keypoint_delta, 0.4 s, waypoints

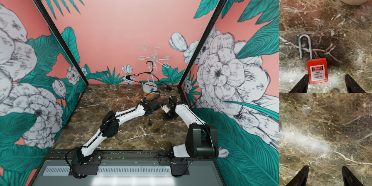R 241 727 318, -5 100 8, 93 2 36, 55. L 73 750 387, 5 91 41, 98 -13 16, 62. Camera 799, 1 77 64, 100 -1 0

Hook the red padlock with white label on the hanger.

R497500498517503482509500476 L505504494463517492465495474
